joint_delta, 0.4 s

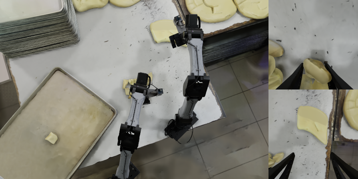R joints -44 111 104 -63 -8 -23, 337 -524 167, 34 -13 -93, -35 -94 0, 95. L joints -55 137 113 -64 11 68, 244 -178 20, -12 -15 -98, -83 55 2, 55. Camera 96 46 1459, 15 -15 -98, -68 -73 0

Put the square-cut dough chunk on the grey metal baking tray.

L500490640355500500499
